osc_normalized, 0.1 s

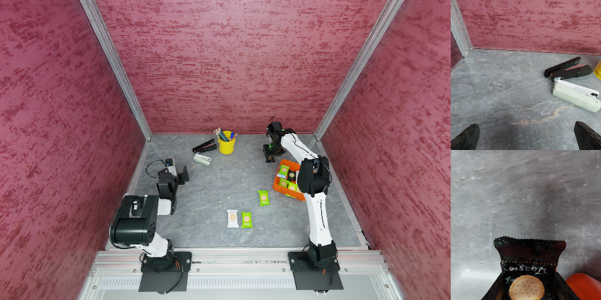R 523 -195 67, 27 3 -96, 10 -99 0, 41. L 397 315 115, 96 5 -28, 7 -100 5, 92. Camera -131 74 893, 64 -1 -77, -1 -100 1

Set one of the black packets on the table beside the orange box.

[-0.004, -0.001, -0.022, 0.000, 0.000, 0.000, 0.15, 0.000, 0.000, 0.000, 0.000, 0.000, 0.000, -1.00]
